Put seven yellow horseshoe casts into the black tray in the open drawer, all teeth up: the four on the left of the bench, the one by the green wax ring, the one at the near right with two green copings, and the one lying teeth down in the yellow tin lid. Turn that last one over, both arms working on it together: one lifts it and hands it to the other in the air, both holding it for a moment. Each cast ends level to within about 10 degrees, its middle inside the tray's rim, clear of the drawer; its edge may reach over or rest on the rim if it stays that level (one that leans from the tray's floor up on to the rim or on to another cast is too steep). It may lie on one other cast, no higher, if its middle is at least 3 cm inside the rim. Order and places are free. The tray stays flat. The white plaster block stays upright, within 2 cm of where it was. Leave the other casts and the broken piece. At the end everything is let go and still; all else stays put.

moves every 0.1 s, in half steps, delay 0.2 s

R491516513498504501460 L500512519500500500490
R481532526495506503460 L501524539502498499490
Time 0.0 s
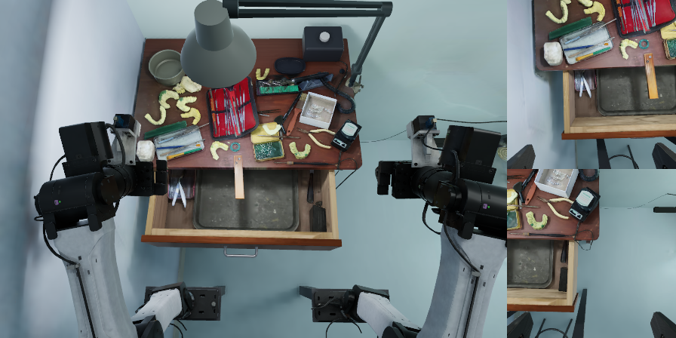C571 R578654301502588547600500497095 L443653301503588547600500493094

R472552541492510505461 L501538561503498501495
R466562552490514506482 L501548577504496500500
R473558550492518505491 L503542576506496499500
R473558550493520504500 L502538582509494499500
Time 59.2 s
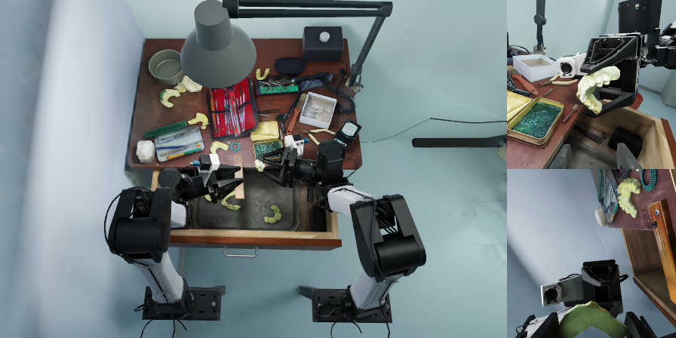C571 R504699322403513520506594466054 L491702314596502528528477407038

R499500494 L497476514512494500500
L497476514513494499500
L497476514514494500500
L497476514514494500500
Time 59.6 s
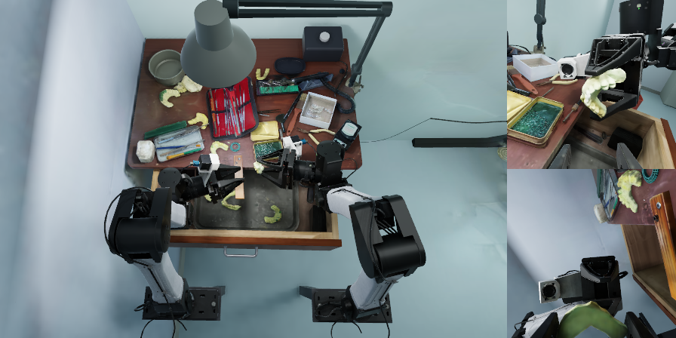C571 R503699321403513518507594466054 L491702314596502528528476407038

L497474514514494500500
L497474514513494499500
L497474514514494500500
L497474514514494500500
L497474514514494500500
L497474514514494500500
L497474514514494500500
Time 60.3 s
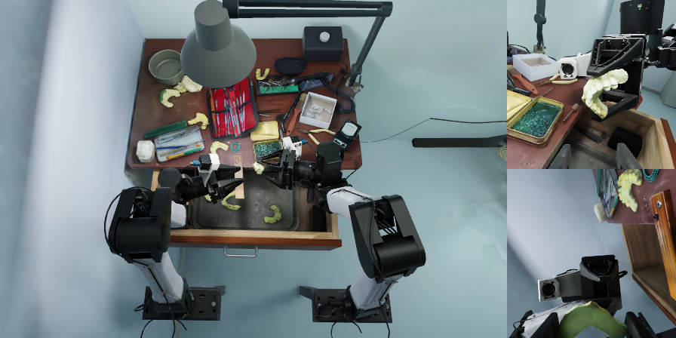C571 R503699321402513518507594467054 L491702314596502528528476407038

L497474514514494500500
R489510493498500501490 L497474514514494500500
R476520484497502502490 L497474514514494500500
R464526480492504503490 L497474514514494500500
R464530487488506500490 L496474512514494500500
R475530502487510499490 L497474511514496500500
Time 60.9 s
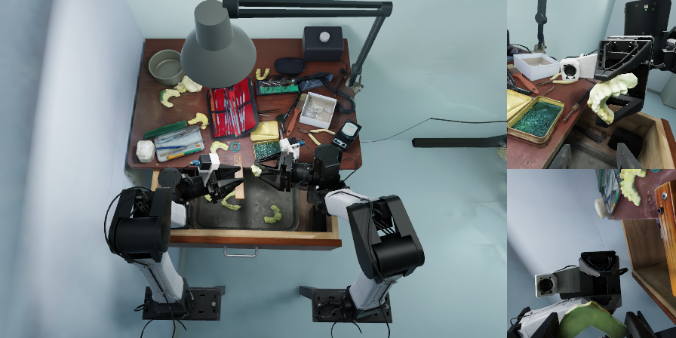C571 R499699317402512516506595469054 L491703315596502528528476407038

R481530507487512499490 L497474511514496500500
R484532508486512497490 L497474511514496500500
R483532506485510498490 L497474511514496500500
R483532503485506498490 L497474511514496500500
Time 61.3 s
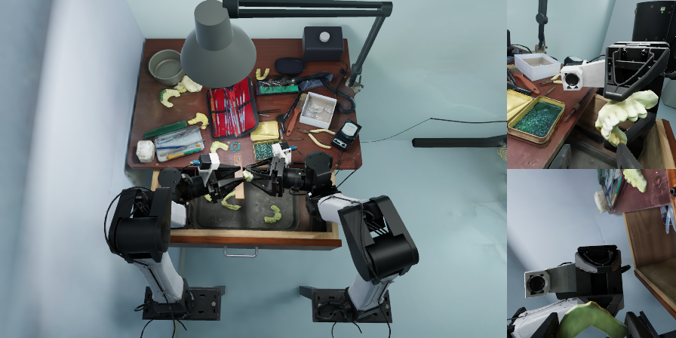C571 R496699316402511517505595468054 L491703315596502529529476407038

R480532498487504499490 L497474511514496500500
R477530493487502499490 L498474508514496500500
R475530490487500499490 L498474508514496500500
R479526492487500499490 L498478508512496500500
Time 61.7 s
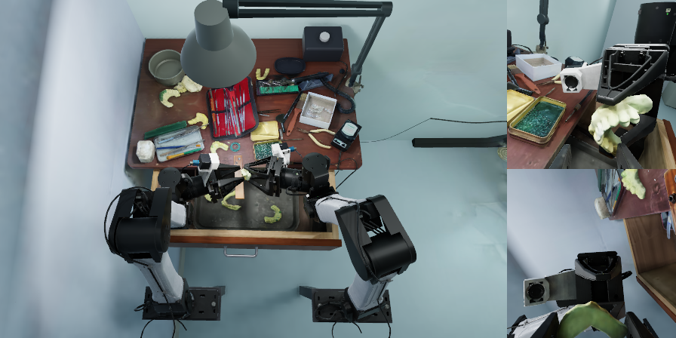C571 R494700317403512520505594467054 L491702315596502529529477407038

R482526495490500499490 L498484508507496500500
R489524497490502499490 L498488508506496499500
R493524500490502499490 L498490508504496500500
R496522500490500499490 L498490508
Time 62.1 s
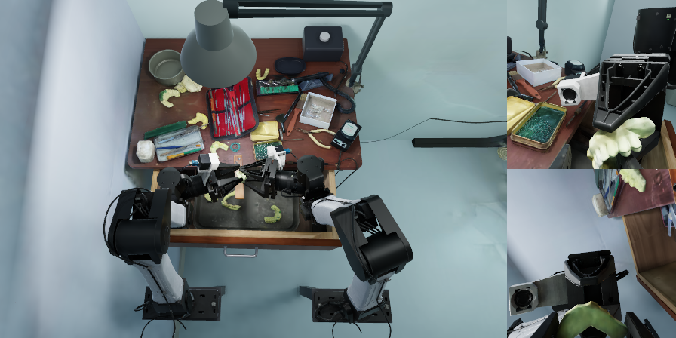C571 R491700316403512520505594466054 L491701315596501529529480406038

R497524499490500499490 L498492508
R497524499490500499490 L498492508
R497524499490500499490 L498492508
R497524499490500499490 L498492508
R497526499490500499490 L497492507
R497526499490500499490 L499494506
R496526498489500497490 L499494506
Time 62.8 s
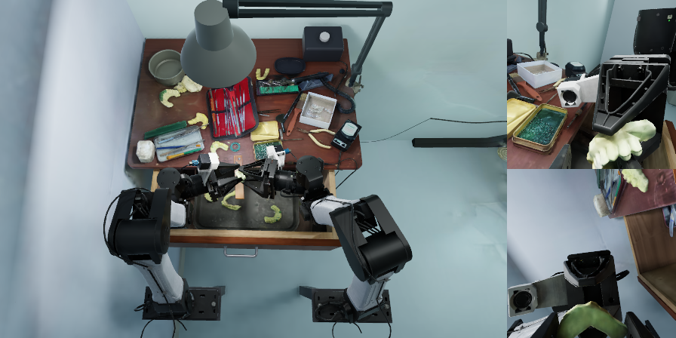C571 R491700316403511520504594466054 L491700315596501529529481406038

R498526497491500496490 L498494504
R498524497491500496490 L498494504
R498524497491500496490 L498494504
R498526497491500496490 L498494504
R498526497491500496490 L498494504
R498524497491500496490 L498494504
R498524497491500496490 L498494504
R498526497491500496490 L499494503
R498526497489500497490 L499494503
R498526497488500496490 L499496503
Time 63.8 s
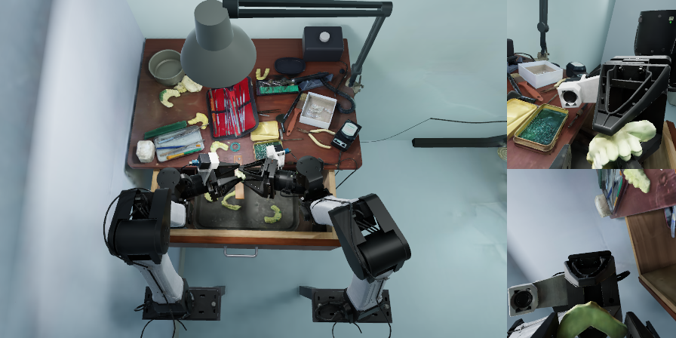C571 R491700316403511520503594467054 L491700316596501530529481406038

R498528497488500496490 L499496503
R498528497488500496490
R498528497488500496490
R498528497488500496490
R498528497488500496490
R498522497491500496490 L498498501
R498516497493498497490 L499500498
R498510497497498499490 L500500496
R498504497 L500502496500500500500
R496498498501498502490 L500502493
R496498498 L500504493
R498498497 L500504493498500501462
R498498497 L500504493498502501462
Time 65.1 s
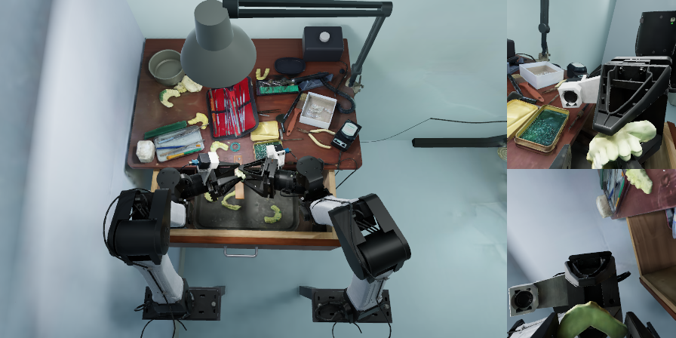C571 R491699316403510521503594467054 L491699316595501530530482406038

R495498492 L496506498497498499477
R495500492 L498508497497500499477
R496500490 L498508497497500499477
R496500490 L498508497
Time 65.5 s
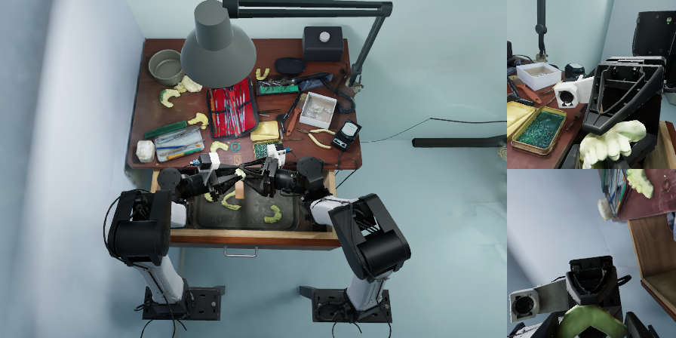C571 R491699317403510523502595467054 L492699315596500529529482406023

R496500490 L498508497
R496500490 L498508497
R496500490 L498508497
R496500490 L498508497
R496500490 L498508497
R495500492 L498508497
R495500492 L498508497
R497500492 L499508498
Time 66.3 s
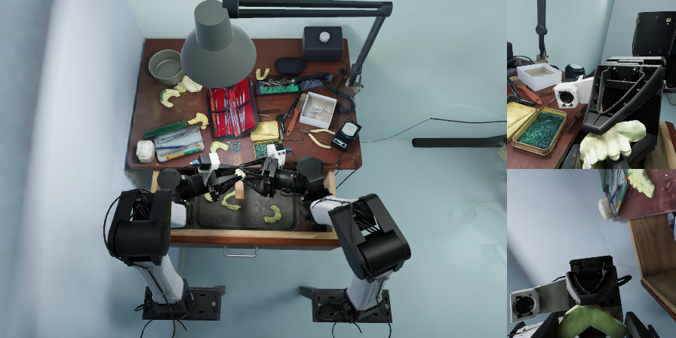C571 R491699317403510522502595468054 L492699315596500529529483406023

R497500492 L499506498
R497500492 L499506498
R497500492 L499506498
R497500492 L499506498
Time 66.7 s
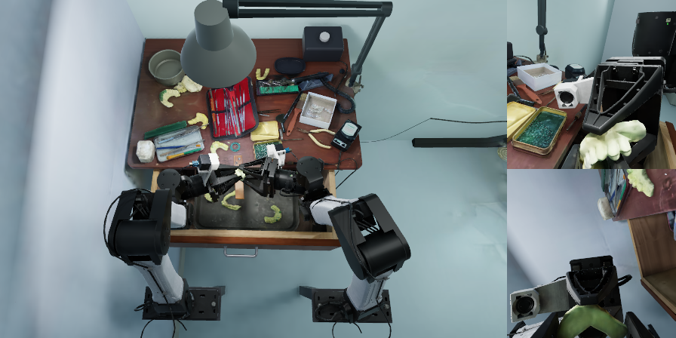C571 R491699317403510522502594467053 L491699315596500529529482406023

R497500492 L499506498
R497500492 L499506498
R497500492 L499506498
R499500494 L500506500
R499498494 L500506500
R499498494 L500504500
R499498494
R499498494
R499496494
R499496494
R499496494
R499496494
R499496494503496501522
R500496496503496501522
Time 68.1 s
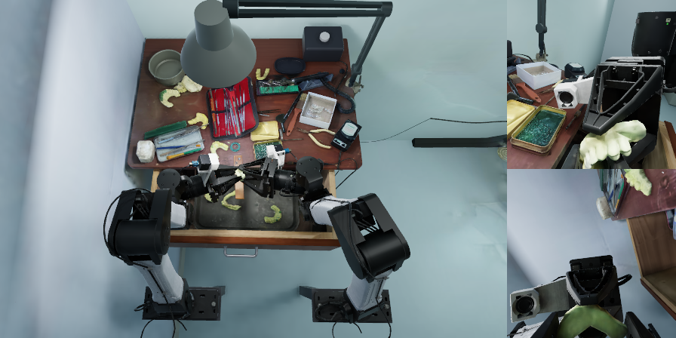C571 R491700317403510522502594466053 L491700315596500529529481406023

R498496497503498501520
R505498516504508500500 L504496500
R511500529503516498500 L504494500
R513500532503518498500 L504494500
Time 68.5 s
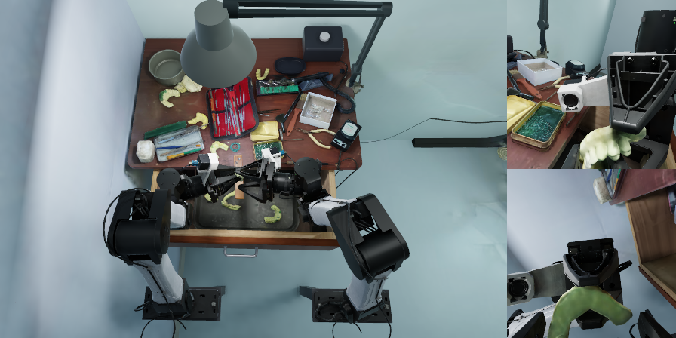C571 R489699312401509512504594466074 L491701315595501530529478407023

R536498532505520497500 L487498494504500502490
R558496528505520497500 L469504489503498505490
R575492526510520489511 L464514487501496509490
R586480531517520485511 L472520482499496513490
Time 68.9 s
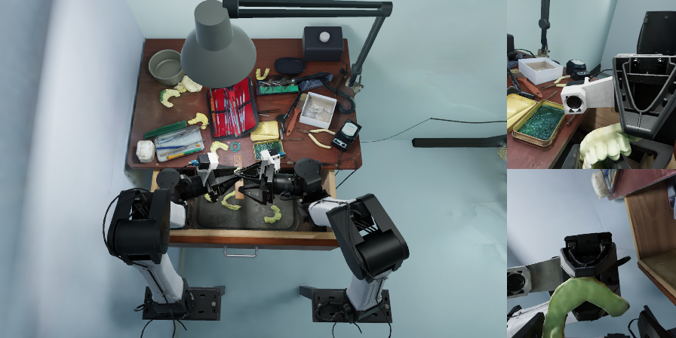C571 R490701310401510510505593464074 L489702316595502532532477408023

R577474529522518479506 L486524478499498517490
R568484521522516475500 L488532477497496521490
R562500516518516468500 L484542479492492524490
R561508514516516466500 L480548479489490528490
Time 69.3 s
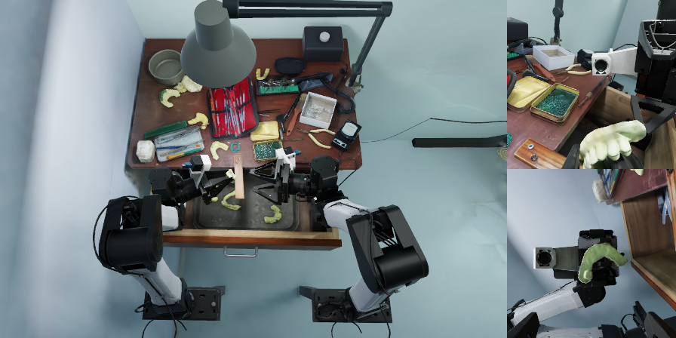C571 R500697310402513513509596473085 L484706315593510536538476410023

R562506516517516463500 L477554479485490533490
R564502519519516462500 L475556478483490537490
R569500520520514457500 L471558480482492542490
R576502519521516454500 L468556482481494545490
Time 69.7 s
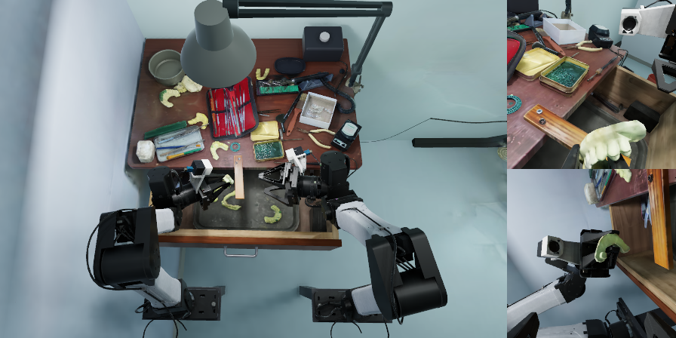C571 R507696308404523514520596480085 L480714312587527541547474416023

R584504513522514448500 L465556482480496548490
R589506506522512444500 L464556480479496549490
R597504500523510438500 L464556480478498547490
R601504496522508434500 L465552482478498547490
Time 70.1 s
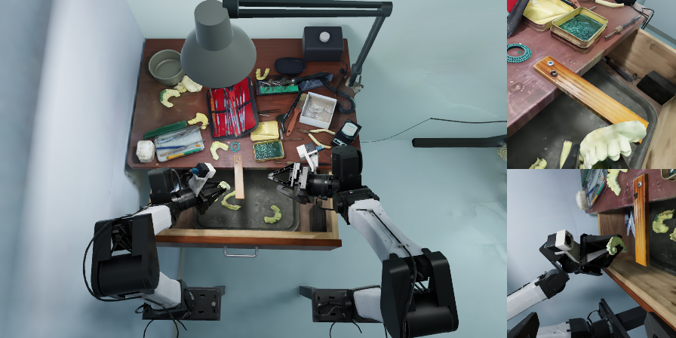C571 R515694308408536518534593490085 L475724310577551539557475422023

R609502489521504432500 L468550482478500547490
R612502486520502431500 L468552482476500548490
R616502482519500429500 L471554480476502548490
R617500476518498427500 L471556480473502548490
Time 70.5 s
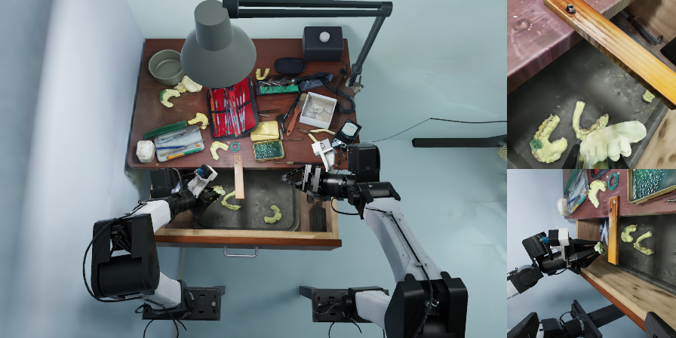C571 R526691307418552523554584502085 L469732308561572533565479427023

R618496473517496426500 L472560478472500546490
R621492474517496426500 L471558480472500546490
R624490472515494427500 L471558480472498546490
R625490469515494427500 L471558483472498546490
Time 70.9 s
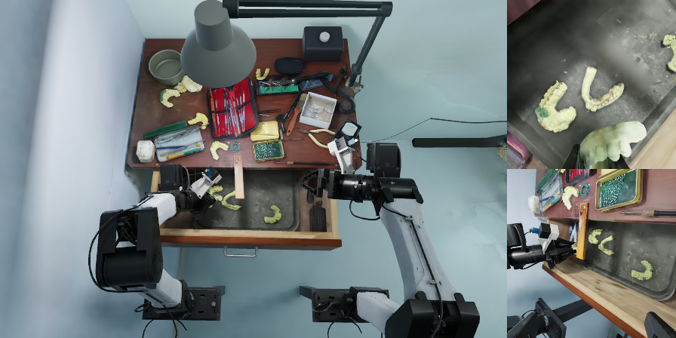C571 R539689306433569528573567513085 L465741306542588522568485429023

R626486468513494426500 L473554484474494542490
R625482466513494426500 L476550484477494538490
R600486471508498441500 L484530489485494526490
R595488471505498445500 L486530490488494522490
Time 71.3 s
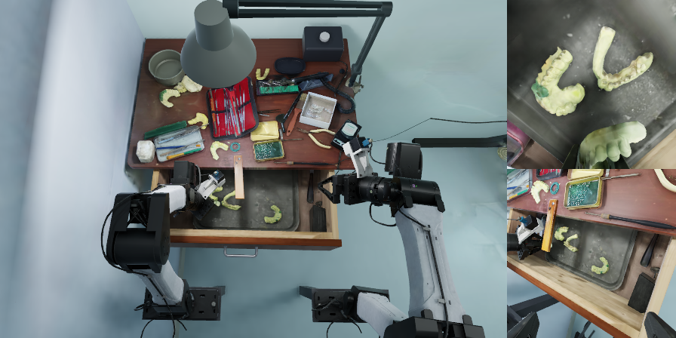C571 R552687304451581533587544523085 L461750303521597509571491430023

R591488471503498448500 L490528492489494521490
R588484475504500453500 L495530492488494519490
R582480477505502455500 L500530493491494515490
R573480478504502457500 L500526496495494510490
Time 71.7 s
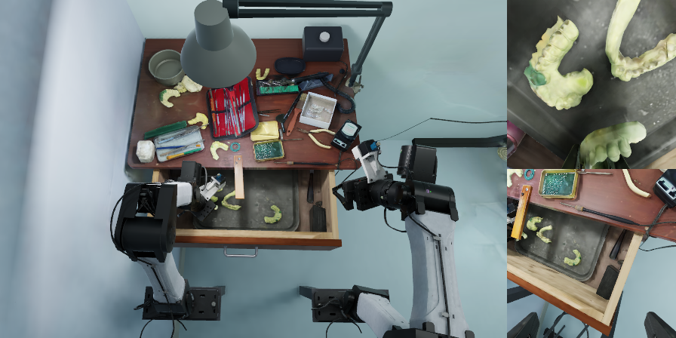C571 R561686301463586535592528529085 L459756302510599503573495432023

R569482478502504461500 L501526497495496508490
R564482478501506464500 L503522501499498506490
R558484480500508469500 L505516504
R558484480500508469500 L509512506
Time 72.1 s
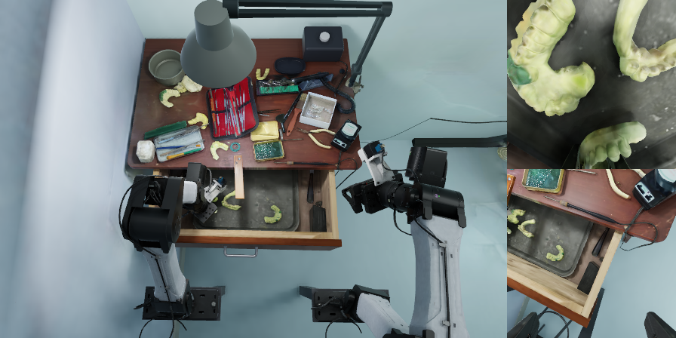C571 R565685301470588537593517533085 L458760301504600499574496433023

R558482480501510471500 L509512506
R558482480500510469500 L509514504500498500490
R557480481499510472500 L509514504
R550482483498510475500 L509508504
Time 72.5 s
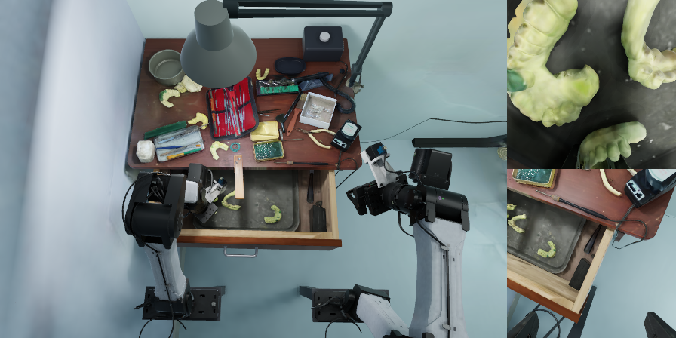C571 R568684300475589538593512534085 L458763301503600499575497433023

R546484483498510478500 L510502505
R542488481496510479500 L511502503
R540488482496512479500 L511502503
R540488482497512481500 L510502501
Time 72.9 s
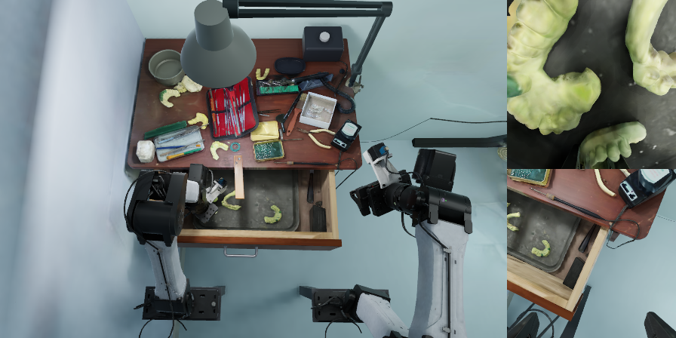C571 R569684300476589539593509536085 L458763301503600499575497434023

R540486482496512482500 L510502501
R539486483496512482500 L510502501
R539488483496512482500 L510502501
R539488483496512482500 L510502501
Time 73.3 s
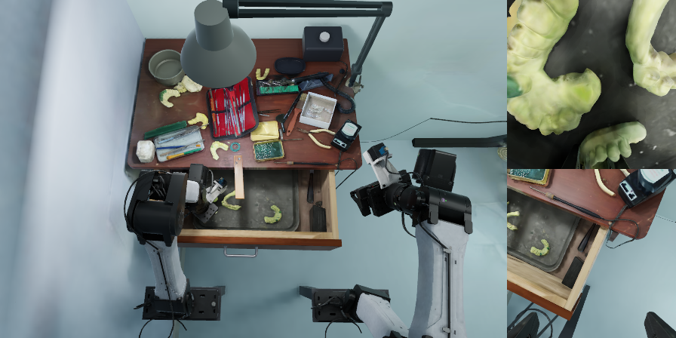C571 R569684300477589539593509536085 L458763301503600499575497434023

R539488483496512482500 L508502502
R539488483496512482500 L504502500
R539488483496512482500
R539488483496514482500
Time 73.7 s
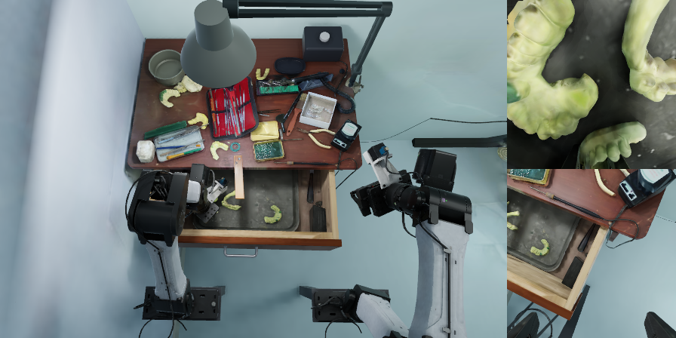C571 R569684300477589539593509536085 L459763301503600500575498434023

R535490485497512483500
R526494486496510486500
R521498489497508488500
R521498492498508489500
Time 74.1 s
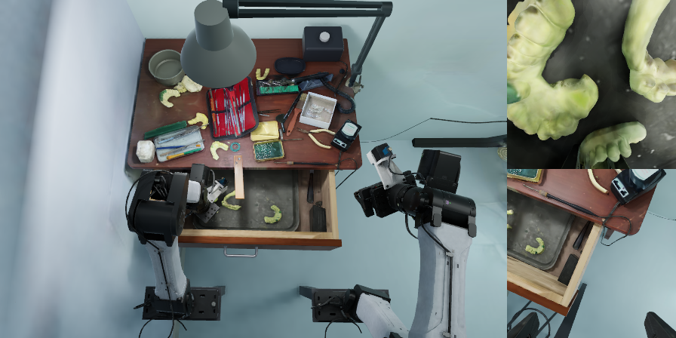C571 R572682299481590539594506534085 L459763301503600500575498434023

R521498492498508489500
R519500493496506490500
R519500493496506490500
R519500493496506490500
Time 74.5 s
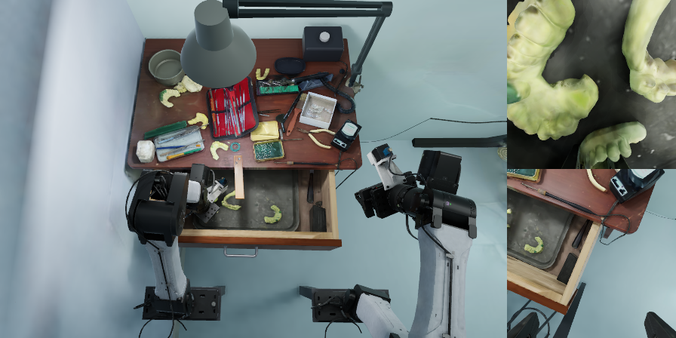C571 R572682298481590539594505533085 L459763301503600500575498434023

R519500493496506490500
R520500494496506490500
R520500494496506490500
R518500496497506492500
R514500496499506494500
R514500496499506494500
R514500496499504494500
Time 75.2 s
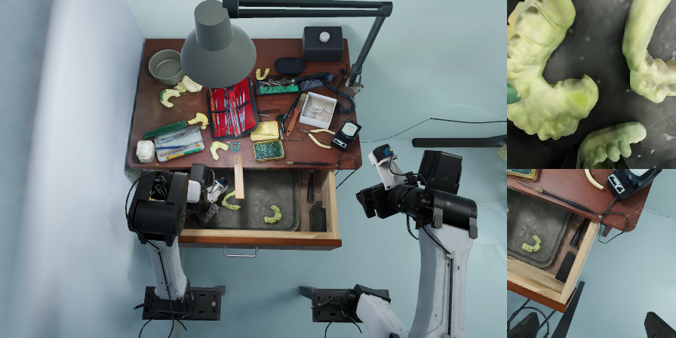C571 R573682298483591539594504532085 L459763301503600500575498434023

R514500496499504494500
R511500495499504494500 L501502497500500500528
R511500495499504494500 L498504497498500501528
R511500495499504494500 L496506498498500501524
R511500495499504494500 L489508502
R511500495499504494500 L488490507505500504500
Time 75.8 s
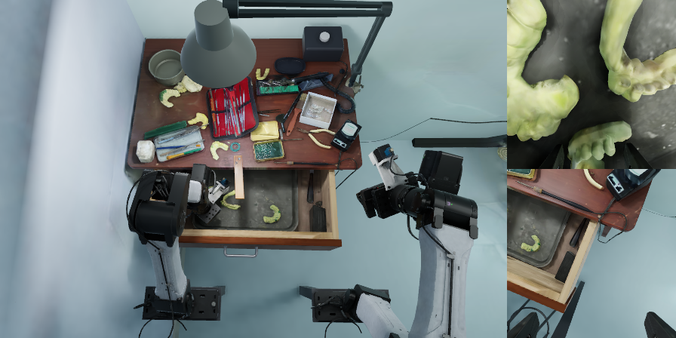C571 R573682298483591539595504532085 L460763300505600498574495433050

R511500495499504494500 L489474512507500503500
R510500496499504494500 L487448513511502503500
R508500497 L486422518514504500500
R503500498 L483396518518510498487
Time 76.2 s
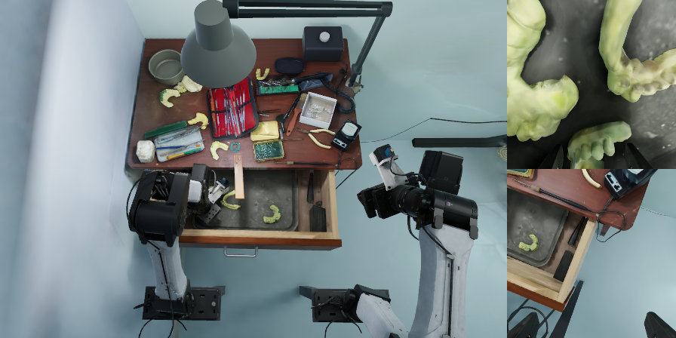C571 R574682298485591539595502532085 L460763301505600498575495434050

L482386513516514495487
L482382516514518491493
L485380521511518491500
L489374547511518488500
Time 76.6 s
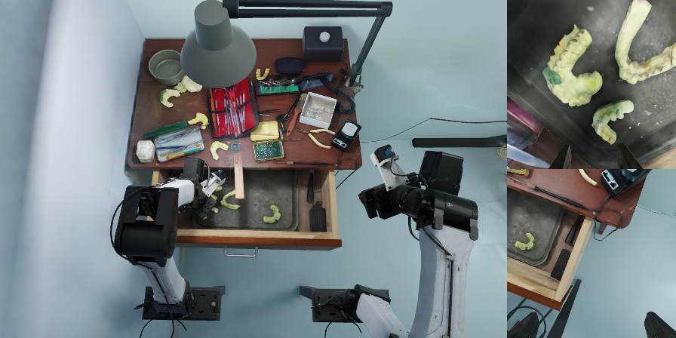C571 R574682298486591539595501531085 L458747306507599509573501432038

L493368568513518487500
L493370582515518486500
L493374580515518486500
L495402571510516486500
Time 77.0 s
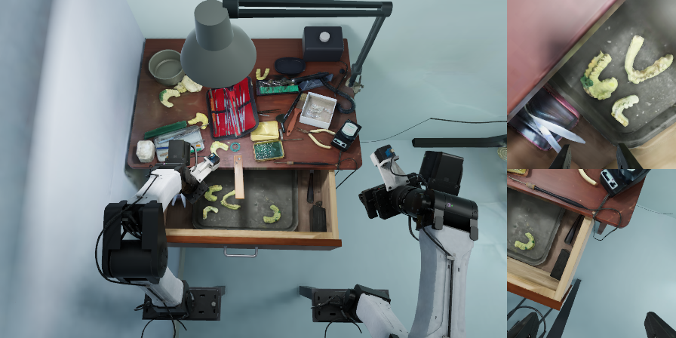C571 R574682298487591539595501531085 L456730318514598517569502428038

L498430565506516487500
L499458559501516487500
L500478533499512491500
L499478543504512491500
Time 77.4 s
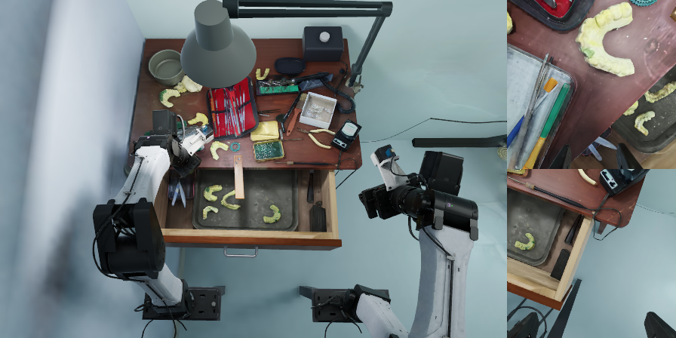C571 R574682298487591539595501530085 L455717333521595523566504425038

L497476556507512489500
L496476580511512488500
L496478561509510492500
L498480558508510490500
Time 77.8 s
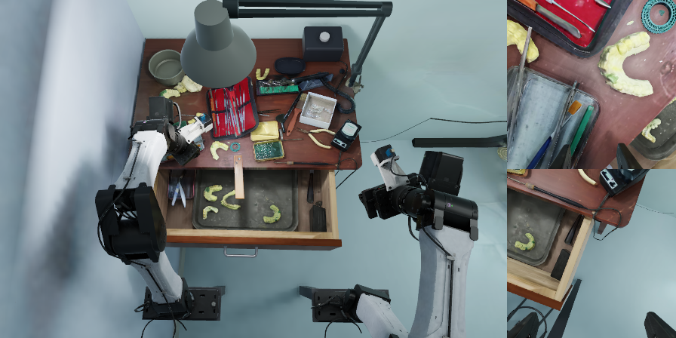C571 R574682298487591539595501530085 L454716343526594524563502423038

L499480562510510489500
L497482578511510488500
L495486574511510488500
L497486563510510489500
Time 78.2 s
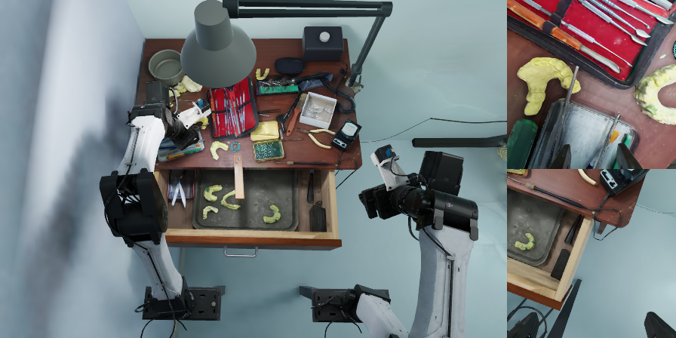C571 R574682298487591539595501530085 L454715355531591527561503421038

L499484548508510490500
L500482531507510493500
L499482524506508494500
L497482521506508494500
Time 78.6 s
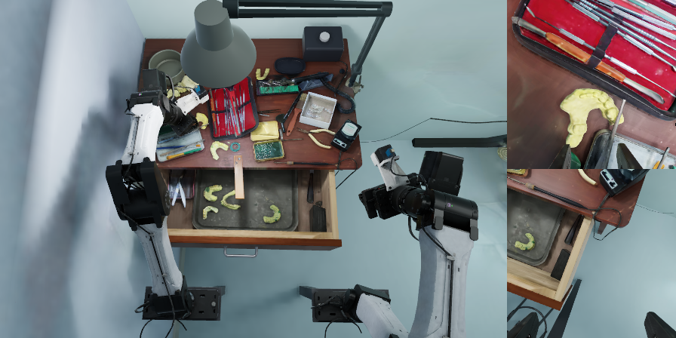C571 R574682298487591539595501530085 L453716365535589530559503420038

L496484524507506496500
L496488519507506496500
L497486514505506497500
L497486514507506496500
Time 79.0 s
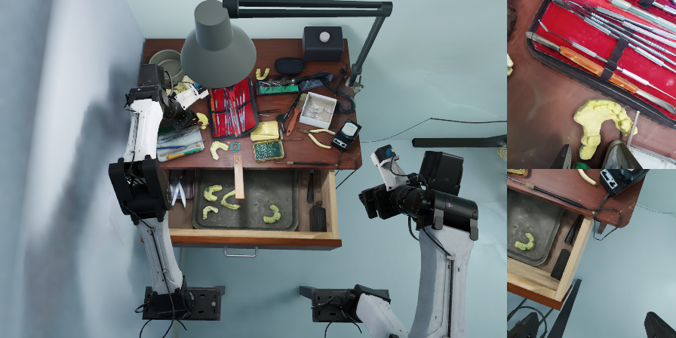C571 R574682298487591539595501530085 L453716369538587531558503419038

L496484517507504496500
L495486518507504496500
L495484515507504496500
L495486508505504497500
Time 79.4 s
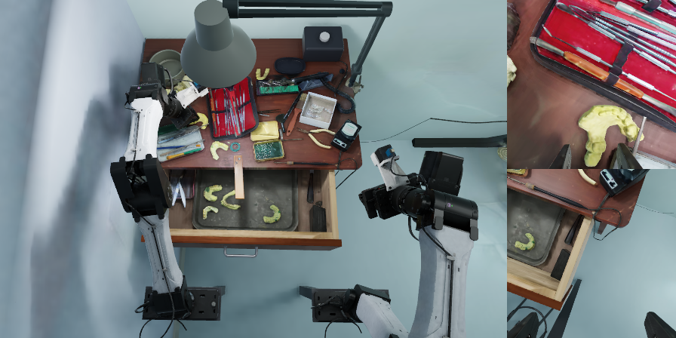C571 R574682298487591539595501530085 L453716371539587531558503419038

L497484502503504498500
L497484502504504500500
L497484502504504500500
L497484502504504500500
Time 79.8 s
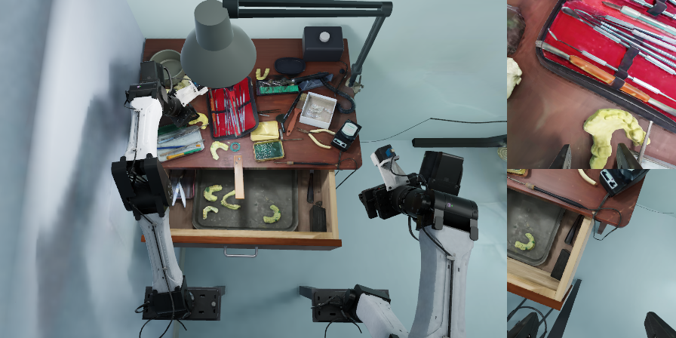C571 R574682298487591539595501530085 L453716372540586531558503419038

L497486502504504500500
L497486502504504500500
L497486502504504500500
L497486502504504500500
L497486502504504500500
L497486502504504500500
L497486502504504500500
L497486502
L497488502
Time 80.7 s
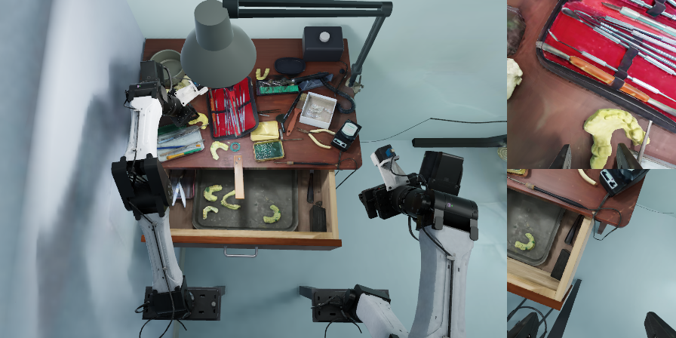C571 R574682298487591539595501530085 L453716372540586531557503418038

L498492501
L498494501
L500496500
L500496500
